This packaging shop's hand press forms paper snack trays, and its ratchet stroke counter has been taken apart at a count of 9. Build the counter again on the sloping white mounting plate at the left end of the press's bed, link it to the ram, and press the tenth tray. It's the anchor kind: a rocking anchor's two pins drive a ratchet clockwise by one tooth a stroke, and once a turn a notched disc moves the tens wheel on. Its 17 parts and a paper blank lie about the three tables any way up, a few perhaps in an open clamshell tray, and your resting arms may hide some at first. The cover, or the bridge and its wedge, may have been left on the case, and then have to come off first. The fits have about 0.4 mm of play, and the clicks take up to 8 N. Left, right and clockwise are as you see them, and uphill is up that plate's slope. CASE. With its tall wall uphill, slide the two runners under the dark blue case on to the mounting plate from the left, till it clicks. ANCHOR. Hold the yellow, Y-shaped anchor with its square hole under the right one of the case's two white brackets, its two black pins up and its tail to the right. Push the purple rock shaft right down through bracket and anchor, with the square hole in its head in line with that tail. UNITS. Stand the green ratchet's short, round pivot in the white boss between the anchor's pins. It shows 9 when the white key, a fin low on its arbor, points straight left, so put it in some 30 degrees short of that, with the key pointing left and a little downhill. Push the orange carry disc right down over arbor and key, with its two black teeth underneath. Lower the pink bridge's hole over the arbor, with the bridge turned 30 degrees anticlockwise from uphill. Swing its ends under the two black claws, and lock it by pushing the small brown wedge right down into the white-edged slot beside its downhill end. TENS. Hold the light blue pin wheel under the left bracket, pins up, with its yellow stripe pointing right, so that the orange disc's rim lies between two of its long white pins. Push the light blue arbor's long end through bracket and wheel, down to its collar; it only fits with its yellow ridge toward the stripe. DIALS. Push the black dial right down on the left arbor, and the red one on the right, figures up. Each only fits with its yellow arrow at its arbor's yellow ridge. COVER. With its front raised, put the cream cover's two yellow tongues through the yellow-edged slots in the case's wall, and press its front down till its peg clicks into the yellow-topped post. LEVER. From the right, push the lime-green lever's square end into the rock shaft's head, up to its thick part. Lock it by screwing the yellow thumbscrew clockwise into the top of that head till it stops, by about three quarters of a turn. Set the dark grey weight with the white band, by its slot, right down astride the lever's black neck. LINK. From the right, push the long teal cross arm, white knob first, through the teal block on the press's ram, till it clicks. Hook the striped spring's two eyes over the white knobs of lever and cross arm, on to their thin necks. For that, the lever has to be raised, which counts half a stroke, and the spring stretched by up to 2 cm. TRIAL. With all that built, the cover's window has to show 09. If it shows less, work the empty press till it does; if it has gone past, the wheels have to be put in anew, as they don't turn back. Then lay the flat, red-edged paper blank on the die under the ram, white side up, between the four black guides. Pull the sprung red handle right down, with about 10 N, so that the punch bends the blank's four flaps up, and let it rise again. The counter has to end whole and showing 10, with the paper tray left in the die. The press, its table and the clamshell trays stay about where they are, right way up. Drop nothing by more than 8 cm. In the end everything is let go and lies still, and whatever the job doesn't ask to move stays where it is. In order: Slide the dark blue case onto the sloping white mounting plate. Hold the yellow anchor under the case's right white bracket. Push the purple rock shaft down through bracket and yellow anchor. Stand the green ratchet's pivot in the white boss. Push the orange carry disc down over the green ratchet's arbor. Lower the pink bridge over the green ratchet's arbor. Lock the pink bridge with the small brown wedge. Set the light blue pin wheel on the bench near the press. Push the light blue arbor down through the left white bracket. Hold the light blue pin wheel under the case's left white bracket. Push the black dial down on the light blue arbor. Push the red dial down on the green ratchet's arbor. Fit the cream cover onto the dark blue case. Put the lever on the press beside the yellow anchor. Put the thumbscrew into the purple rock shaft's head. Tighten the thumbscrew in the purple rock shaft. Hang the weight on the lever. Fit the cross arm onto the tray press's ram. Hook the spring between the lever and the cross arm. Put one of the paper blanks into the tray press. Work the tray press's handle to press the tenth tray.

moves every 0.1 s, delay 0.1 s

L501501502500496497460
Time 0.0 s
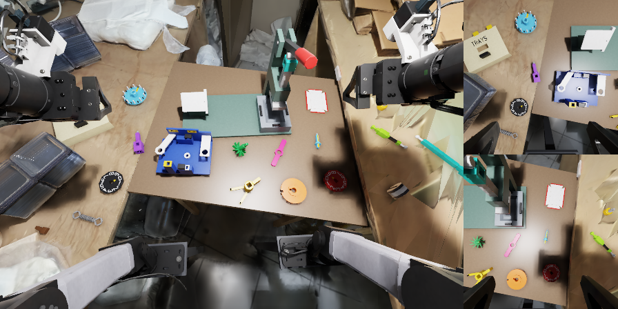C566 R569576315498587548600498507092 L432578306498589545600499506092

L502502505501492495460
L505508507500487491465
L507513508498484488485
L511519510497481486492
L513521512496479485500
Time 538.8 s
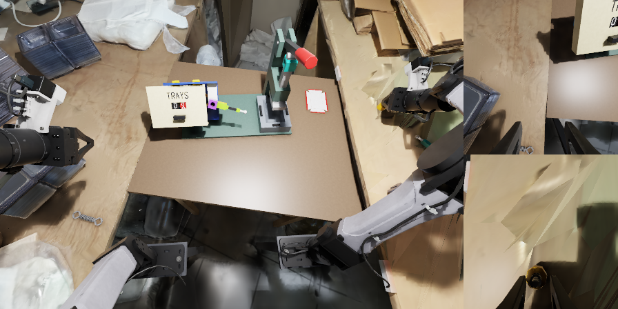C566 R630629354507580560599500489027 L422596298504585553600500492045

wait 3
R500500499499500500473
R500500499499500500473
R500500499499500500489
R500499500500500500489
R500499500500500500489
R497499497498500502490
R495498494496500503490
R495489493496500503490
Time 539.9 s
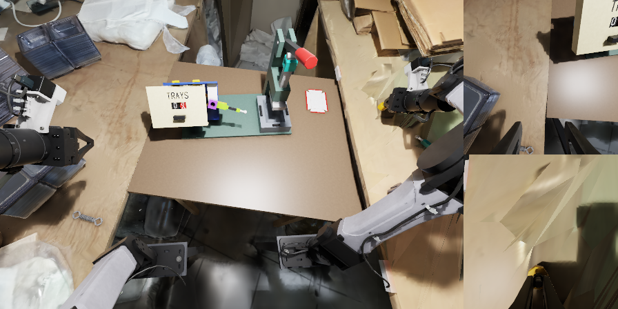C566 R631629354507580559599500489011 L422596298504585553600500492045

R495480494497500503490
R499473499500500500490
R503468504503500498490
R502474504503500498490
R501479502503499498490
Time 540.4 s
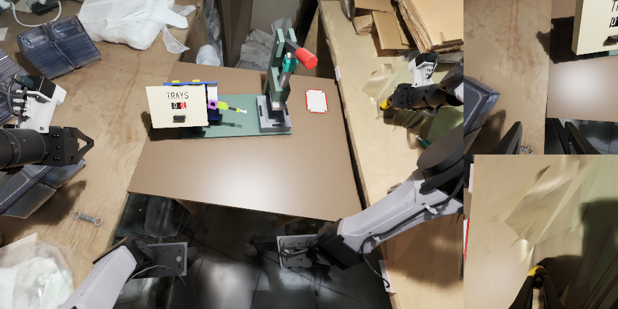C566 R631625354506582558599501489011 L422596298504585553600500492045

R499484500
R499486500
R499486500
R499486500
R499486500
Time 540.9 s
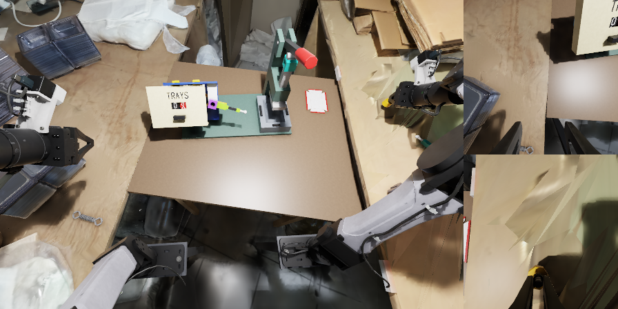C566 R631624354506582558599501489011 L422596298504585553600500492045

R500486501
R500487501
R500488501
R499490500
R499492500
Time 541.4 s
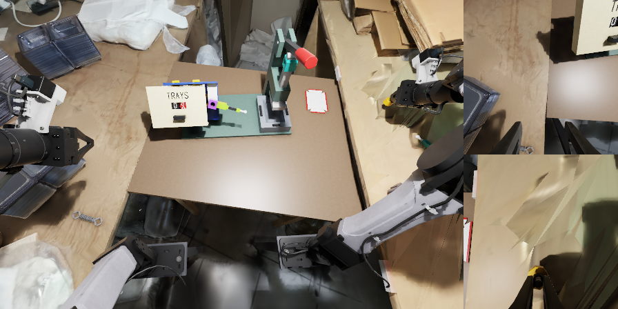C566 R631622354507581558599500489011 L422596298504585553600500492045

R499496500
hold
R499502500
R499502500
R500503500
R500503500
R500502500
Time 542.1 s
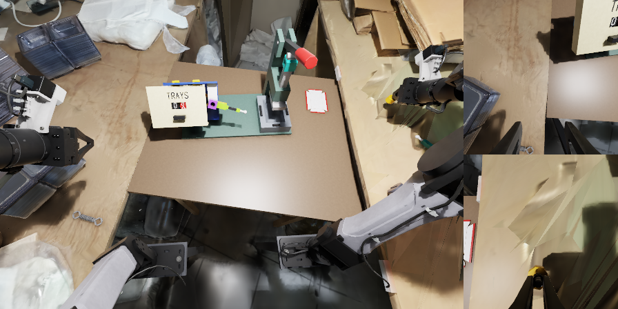C566 R631620354507580559599499489011 L422596298504585553600500492045

R500503500
R500503500
R500502500
R500502500
R500502500
R500502500
R492501499500501505490 L502497508504499497500
R483501498500502509490 L505494516508497495500
R469498495501503513490 L513493524513496490500
R456496491501503516490 L521493529516497487500
R457495491500503515490 L521494524515498488500
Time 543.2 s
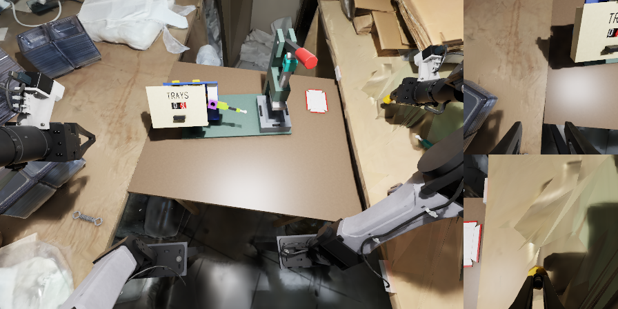C566 R627620354503580560599505489011 L423596301506582557600495495045

R456493491500503515490 L524490522515499488500
R456495489500503515490 L526488521516500487500
R450500483499503518490 L531490522516501485500
R461501487498502514490 L523490517513501488500
R462500487498502514490 L524490515512502488500
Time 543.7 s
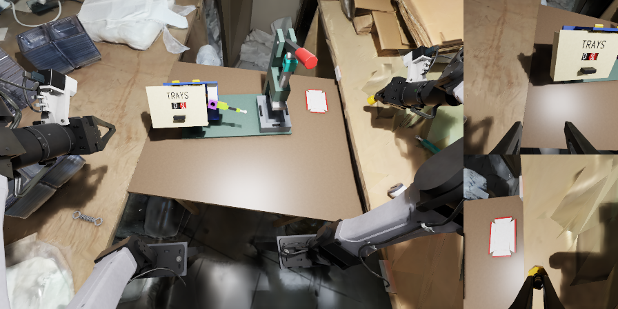C566 R612616350491578562597520488011 L432597307518572567598480495045

R460501486498503515490 L527489514512502487500
R453503481497503517490 L533492512512504486500
R449501481496502518490 L535491510512505484500
R449500482495502519490 L535490509511505484500
R452502482494502519490 L533489508511505485500
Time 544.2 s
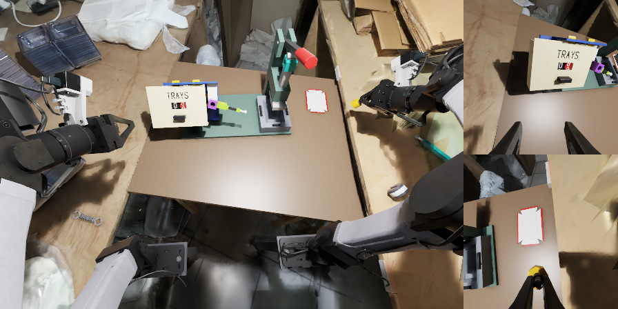C566 R597615345481577561593534487011 L442598310530563571593465491045

R450505481492502521490 L534489506510506484500
R449505480491502522490 L534490504510507484500
R453505482491502521490 L531490502509506485500
R452504481490502521490 L532489500508507485500
R450503480489502522490 L532488498508508485500
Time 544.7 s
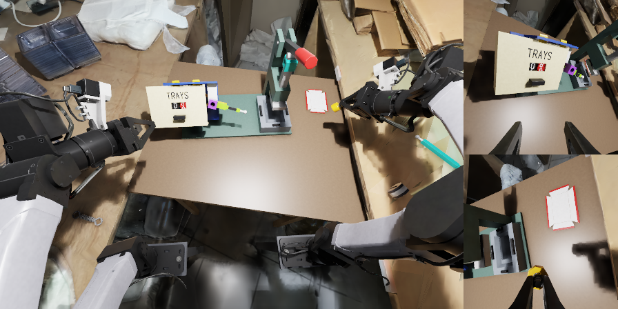C566 R581614340465574557585551485011 L454599310545552572584449484045

R455503481489502520490 L528489498507507487500
R455502479487502521490 L528490495506508487500
R454502478486502521490 L529490494506509486500
R460503479487501518490 L525490494506508488500
R458503476485501519490 L526491492506508488500
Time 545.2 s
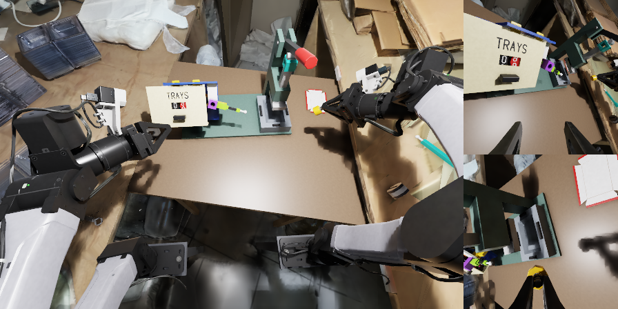C566 R566613335451571551573565480011 L464600308558543569574436477045

R457501474484501520490 L527490490505509488500
R464502476485501517490 L522490491505508490500
R462501473484501518490 L522491490505508490500
R461501471482501519490 L523492489504509489500
R456500466480501520490 L526494485503511489500
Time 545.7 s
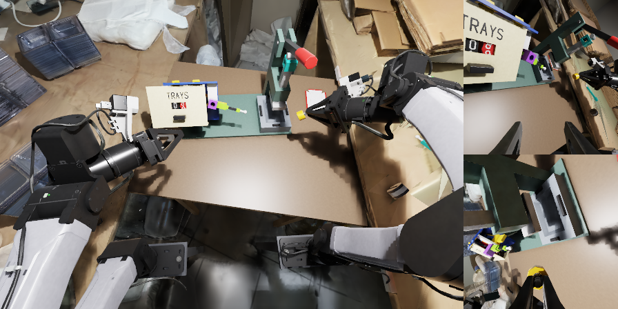C566 R553611330438566543561574473011 L472600305568535564563427472045

R455499464478501521490 L525493484503511489500
R458498464477501520490 L522492484503510489500
R461498464477501519490 L521493483503510490500
R463498464476501518490 L519493484503509491500
R465498463476500518490 L518493485503509491500
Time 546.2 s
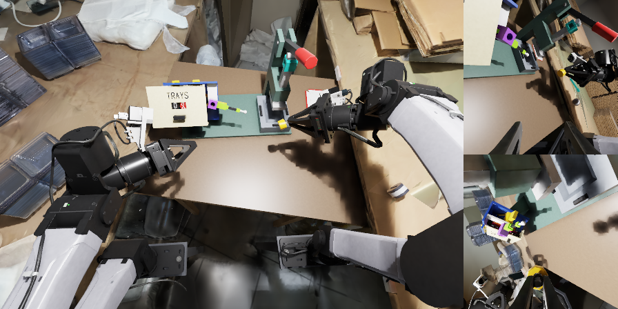C566 R539609320425559531547579460011 L480602299579528555550419469045

R467497464476500517490 L516493486503508492500
R469497465476500516490 L514494487503508493500
R470498470477500514490 L512493487503508494500
R471498476478501513490 L511494488504507494500
R471499480478501512490 L510494488504507495500
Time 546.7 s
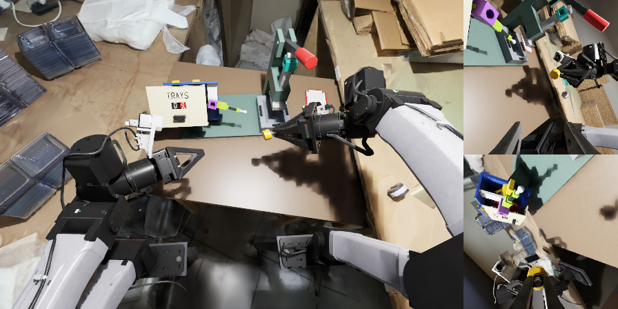C566 R527607311416551518535577446011 L485603295585523548541415468045

R472500484479500511490 L510495489504506496500
R472501487480500510490 L508494491504505497500
R473502490482499509490 L507495492504505497500
R474504490482499508490 L505497493503503498500
R475505490482499508490 L504498495503503499500
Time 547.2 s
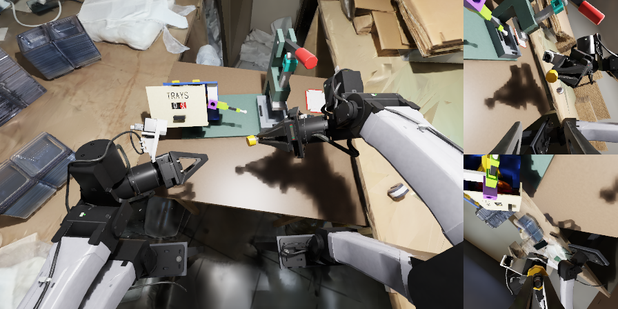C566 R517605306411545507530568433011 L487603292587520544537413467045

R477507490482499507490 L503497496504502499500
R479508491482498506490 L503497497504502499500
R481508491483498505490 L503497497504502499500
R482509491483498504490 L503496497504502499500
R487508493486499503490 L503496497504502499500
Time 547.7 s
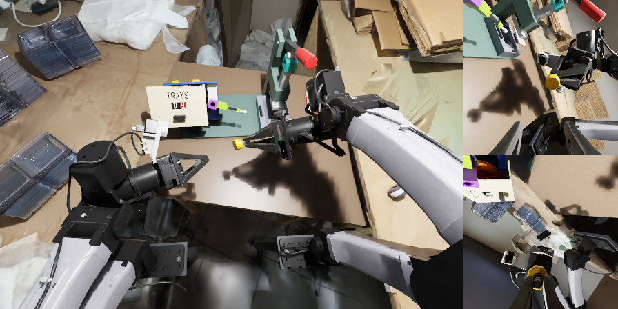C566 R509605302409540498528561426011 L488604292588520544536413467045

R489509493487499503490 L502496497504502499500
R490510494487499502490 L501497498503501500500
R491511493488499502490 L501498499
R490511492488498502490
R491511492489498502490
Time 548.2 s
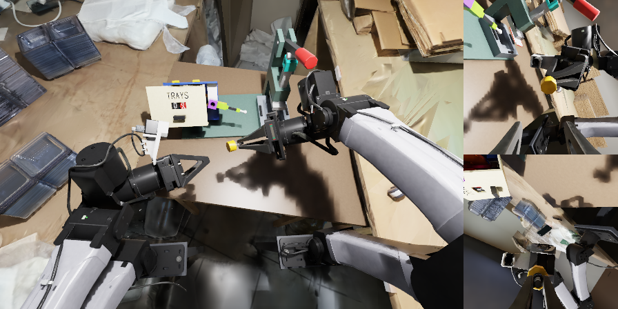C566 R506604301408538494528556422011 L488603291588518543535414464045

R492511493490499501490
R493511493490499501490
R494511493490499501490
R495511493491499500490
R496512493491499500490
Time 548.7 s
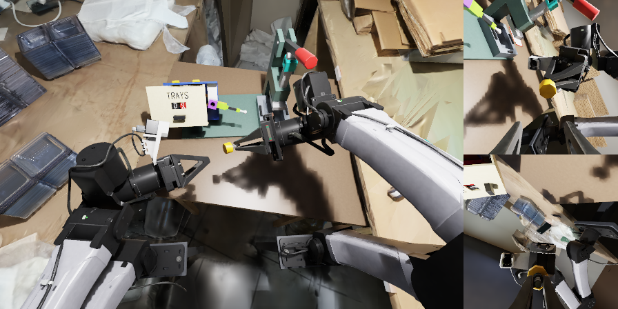C566 R504604300408537492529554421011 L488603291589518543535414464045

R497513493491499500490
R497512494492499500490
R497512494492499500490
R497512495492499500490
R497512495492499500490
R498510496493499500490
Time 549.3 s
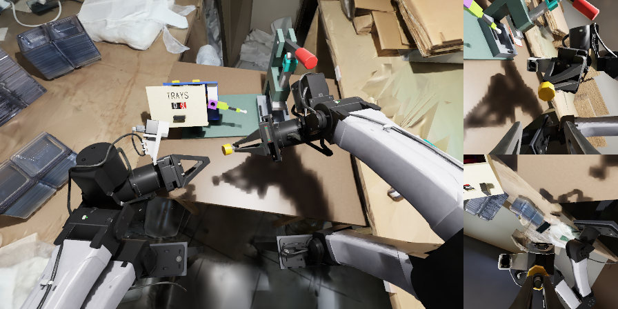C566 R503606299408537490529552419011 L488603291589518543535414464045

R499505497496500500490
hold
hold
hold
hold
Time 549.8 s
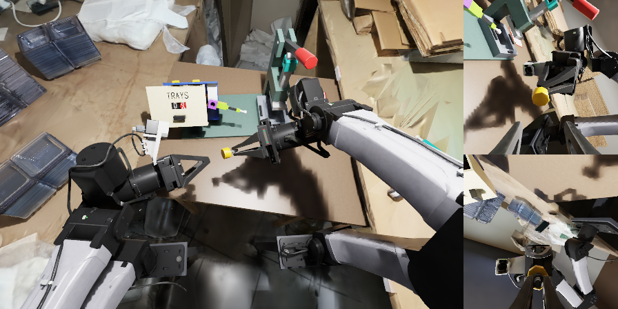C566 R503608298408537488530547417011 L488603291589518543535414463045

hold
L501497505501499499500
L502494509503497499500
L506495512503498498500
L510495514503498497500
L513499514500498497500
L513502513499498497500
